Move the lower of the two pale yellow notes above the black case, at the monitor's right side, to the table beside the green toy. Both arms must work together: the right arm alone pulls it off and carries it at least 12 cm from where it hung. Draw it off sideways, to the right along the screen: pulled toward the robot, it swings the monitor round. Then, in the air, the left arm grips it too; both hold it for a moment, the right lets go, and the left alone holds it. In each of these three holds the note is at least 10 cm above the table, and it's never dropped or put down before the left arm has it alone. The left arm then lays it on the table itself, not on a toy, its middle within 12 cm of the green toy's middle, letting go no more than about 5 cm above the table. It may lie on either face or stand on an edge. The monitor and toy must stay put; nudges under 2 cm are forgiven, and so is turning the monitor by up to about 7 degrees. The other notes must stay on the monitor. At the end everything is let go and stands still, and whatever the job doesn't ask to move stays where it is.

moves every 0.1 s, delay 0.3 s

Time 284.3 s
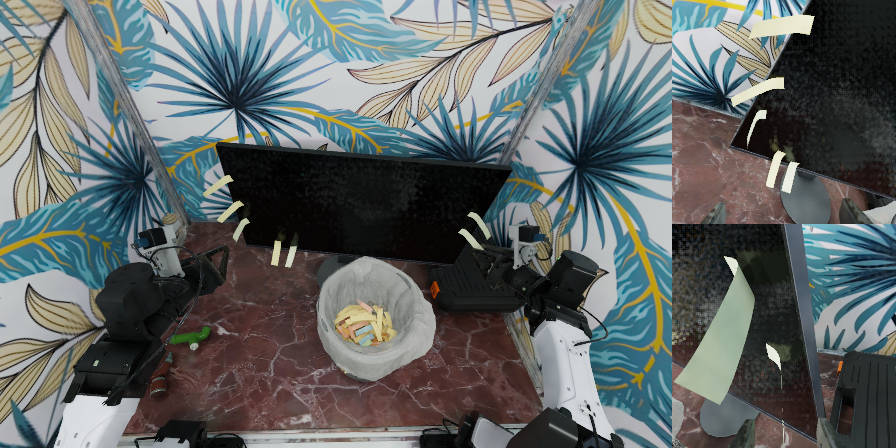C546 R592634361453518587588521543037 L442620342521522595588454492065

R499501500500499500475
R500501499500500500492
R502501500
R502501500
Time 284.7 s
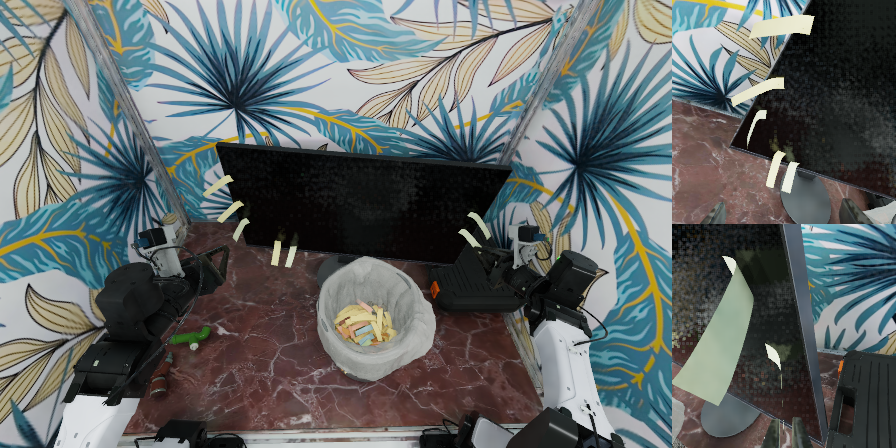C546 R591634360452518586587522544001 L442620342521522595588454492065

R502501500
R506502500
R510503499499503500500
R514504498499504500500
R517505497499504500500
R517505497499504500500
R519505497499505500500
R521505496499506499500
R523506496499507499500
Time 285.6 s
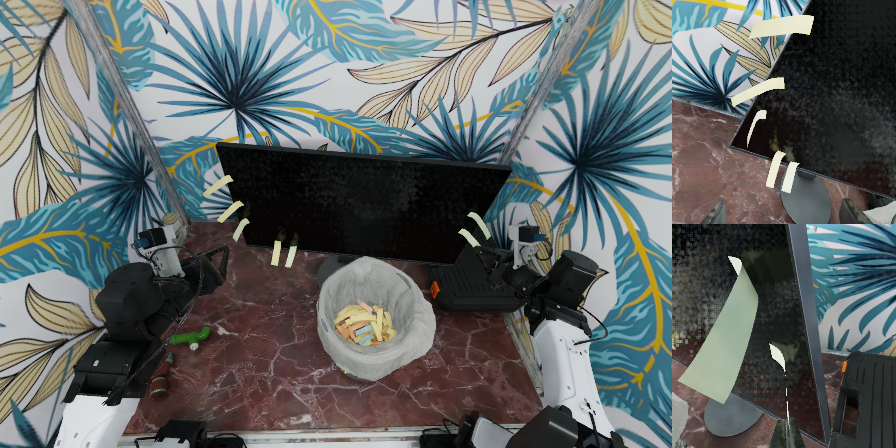C546 R592634360451517585587522545001 L442620342521522595588454492065

R523505497499508499500
R525506497499509498500
R526506497499509498500
R525506498499509498500
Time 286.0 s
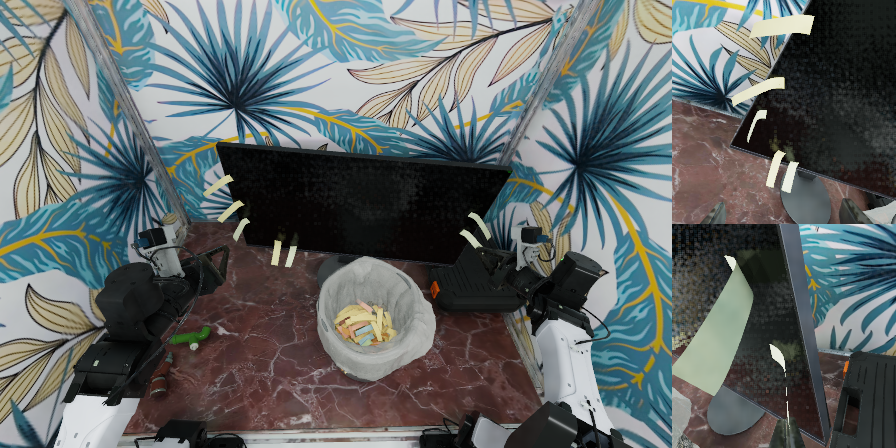C546 R593634360450517585586523546001 L442620342521522595588454492065

R521505499499509498500
R509504499499504499500
R506504499
R505504499
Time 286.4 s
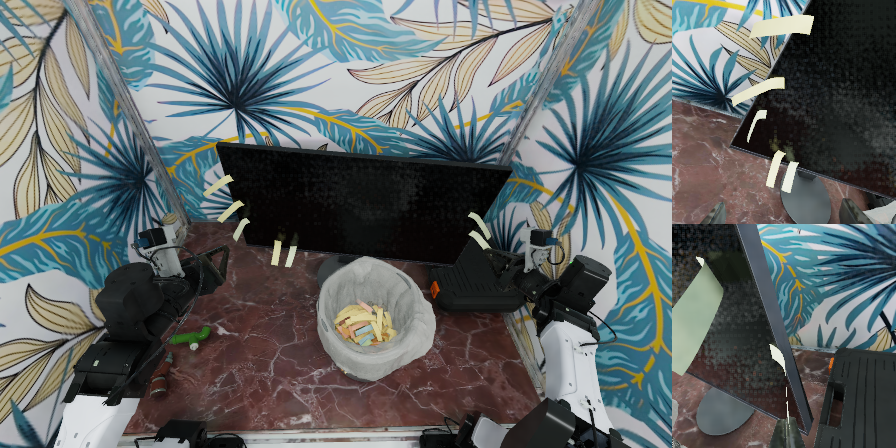C546 R598635359455517588588523541001 L442620342521522595588454492065

R505504499
R505504499
R505504499
R505504499
R505504499
R505504500
R504504500
R504503500
R504503500
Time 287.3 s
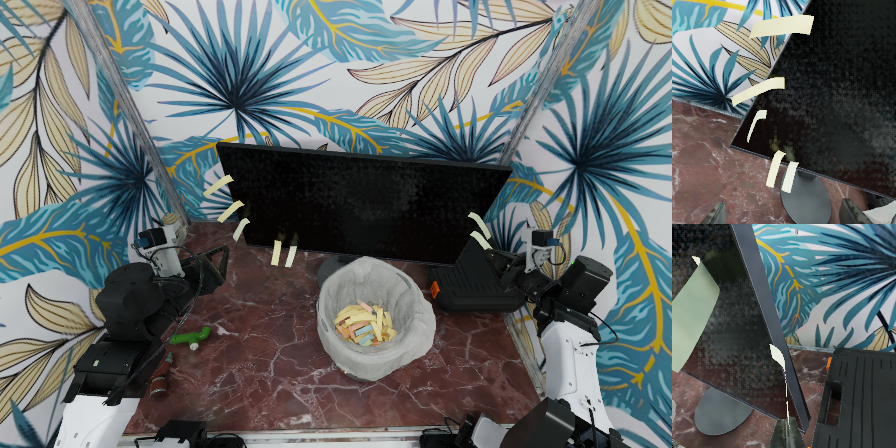C546 R599635359456517588589522540001 L442620342521522595588454492065

R504503500
R504503500
R504503500
R504503500
R503503500
R502502500
R502502500
R501501501
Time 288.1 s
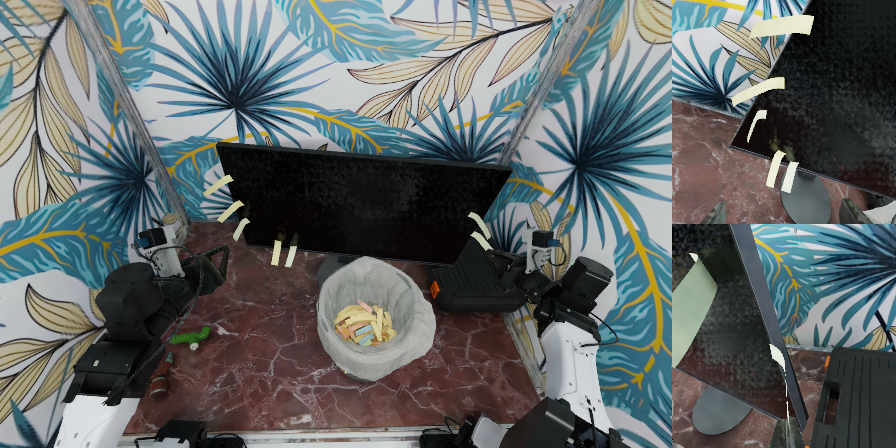C546 R599635359456518588589522540001 L442620342521522595588454492065

R501501501
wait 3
R498506492496502501500 L505500500499502498500
R494511483492503502500 L510500500497503495500
R488516472487504504500 L516499500496505492500
R478516463485501507500 L520500500495506490500
R473515462486499508500 L518502500495505490500
R466508463489496510500 L518503500495505489500
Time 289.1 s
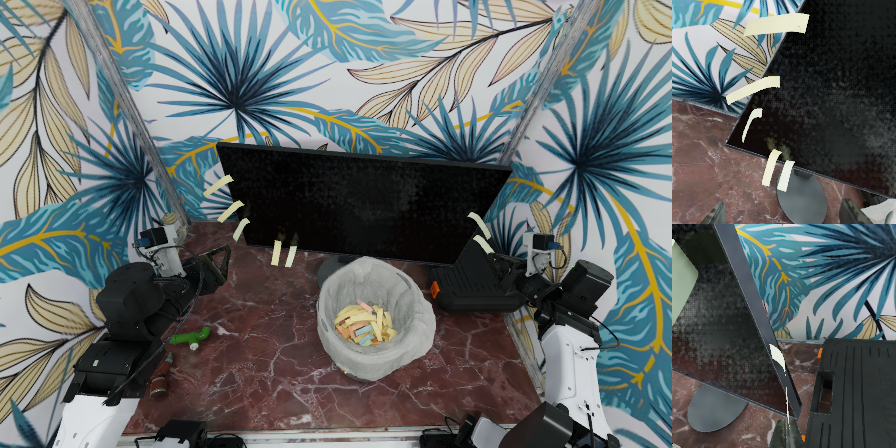C546 R601639356464524590592525531001 L445619342524522595587451489065

R461502464492494512500 L518502500495504489500
R456495465494492513500 L518500500495505489500
R452487469497491514500 L519499500495505489500
R450482473499490516500 L518498500495504489500
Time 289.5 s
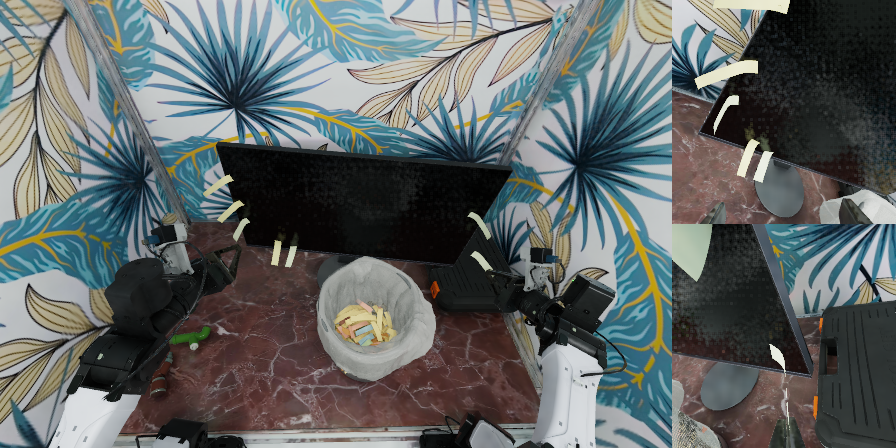C546 R595641345466533588592532523001 L451620342532523592580442487065

R448478477500488518500 L519499500495505489500
R446479482498488520500 L519499501495505488500
R445479487496488522500 L519498501496505488500
R448480489495489521500 L519496500497505488500
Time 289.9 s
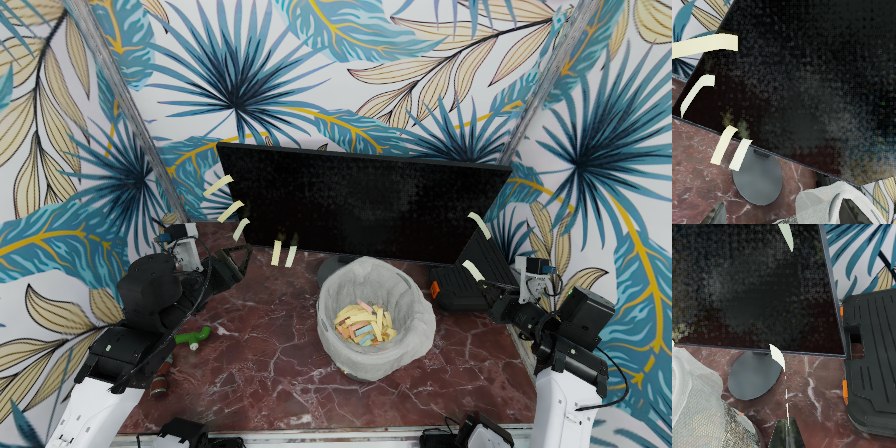C546 R586637338463532587589538524001 L456620343538525589574434487065

R451480494494491522500 L521494501497506487500
R452479499493492522500 L523494501496506486500
R461480500495494519500 L519495502497505488500
R462479503495495519500 L521494501497505488500
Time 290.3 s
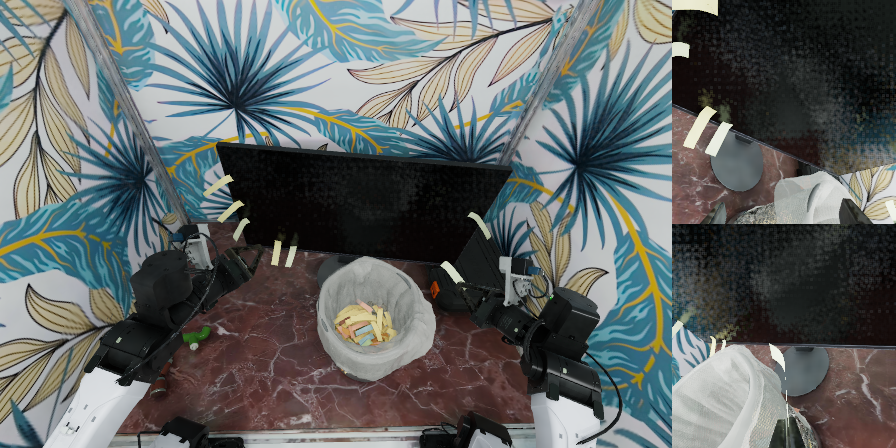C546 R571632333450528582579553530001 L462621342546526585566426487065

R461479506494495520500 L522493501497506486500
R466481505496494517500 L519494501498505489500
R464480506495494518500 L520495502497505488505
R462477507494494520500 L522496502497506487505
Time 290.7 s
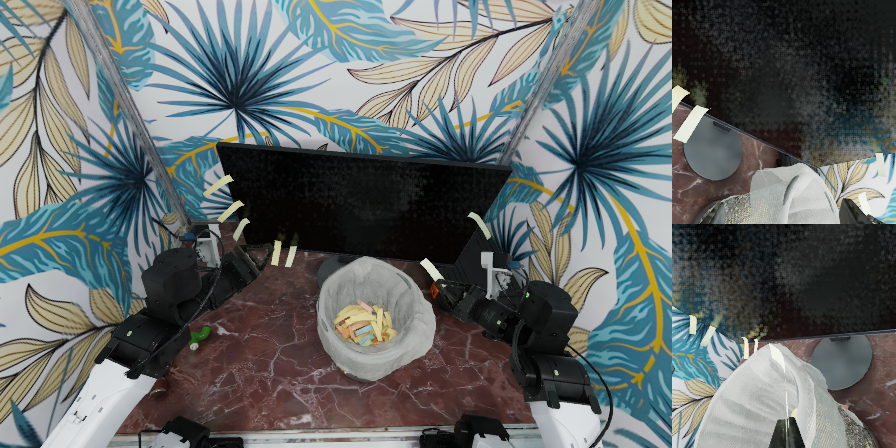C546 R557630334441526576566571527001 L470621342554525580555418488065

R464477503497493517500 L518497502497505489500
R462474504496493519500 L520498502496505488500
R460470504496493521500 L522500501495506487500
R464471502499492518500 L519501501496505489500
